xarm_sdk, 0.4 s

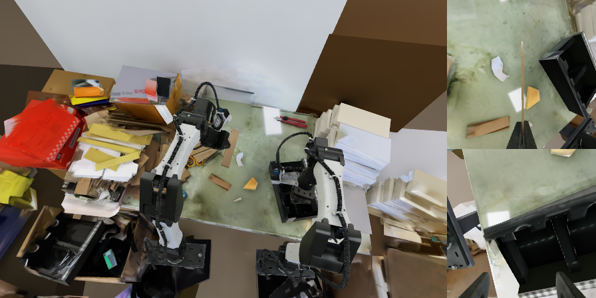R 215 -210 154, -9 14 -99, 97 -20 -12, 62. L 373 42 186, 17 -59 -79, -39 -78 50, 1. Camera -90 30 979, 49 3 -87, 8 -100 1
right.set_servo_cartesian([215.3, -210.0, 153.7, -173.2, -6.5, 77.8])
right.set_gripper_position(556)
left.set_servo_cartesian([373.3, 41.7, 186.4, 147.7, -21.3, -13.4])
left.set_gripper_position(12)

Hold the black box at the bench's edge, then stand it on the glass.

right.set_servo_cartesian([186.4, -263.0, 141.1, -179.5, 0.2, 94.5])
right.set_gripper_position(564)
left.set_servo_cartesian([358.3, 58.7, 207.7, 176.4, -12.7, -58.2])
left.set_gripper_position(0)
